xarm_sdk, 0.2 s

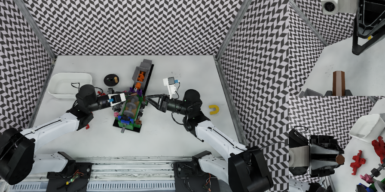R 258 -70 243, 35 94 -4, 57 -25 -78, 31. L 279 15 237, 34 -94 -9, -81 -24 -53, 12. Camera -119 -39 880, 52 -1 -85, -1 -100 1
right.set_servo_cartesian([257.5, -70.2, 243.5, -93.3, -38.5, -18.3])
right.set_gripper_position(247)
left.set_servo_cartesian([278.7, 15.2, 237.0, -99.2, -57.6, -152.4])
left.set_gripper_position(95)

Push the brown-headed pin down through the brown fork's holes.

right.set_servo_cartesian([264.1, -54.0, 244.2, -92.2, -38.3, -18.8])
right.set_gripper_position(253)
left.set_servo_cartesian([279.5, 15.8, 236.1, -99.7, -57.5, -151.8])
left.set_gripper_position(0)
